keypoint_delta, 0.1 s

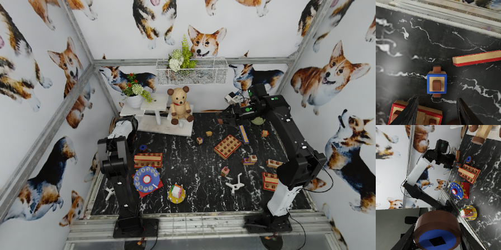R 140 513 478, -95 31 -3, 29 91 29, 51. L -367 816 498, -37 92 -10, -27 0 96, 49. Camera 884, 0 76 65, 100 0 0

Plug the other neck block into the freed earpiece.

R500500500512538512488461488 L499505500501501505503501496
